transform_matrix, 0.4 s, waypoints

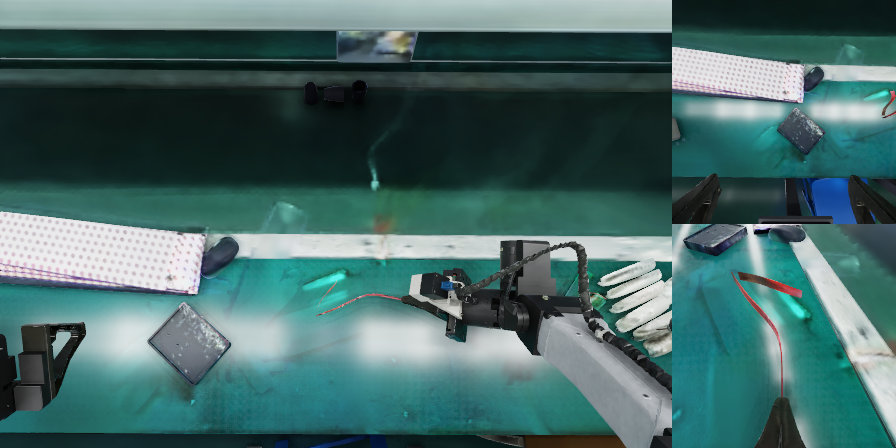R 356 -121 38, 17 83 -53, 98 -21 -2, 1. L 280 294 301, 46 -1 -89, 1 -100 1, 93. Camera 252 1 683, 35 0 -94, 1 -100 0
right matrix: 0.127 0.977 0.169 0.356 0.512 -0.211 0.833 -0.121 0.850 -0.019 -0.527 0.038; gripper: 0.001
left matrix: 0.889 0.007 0.457 0.280 0.012 -1.000 -0.009 0.294 0.457 0.013 -0.889 0.301; gripper: 0.093

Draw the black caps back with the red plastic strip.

right matrix: 0.190 0.891 0.411 0.432 0.473 -0.451 0.757 -0.094 0.860 0.050 -0.507 0.096; gripper: 0.000
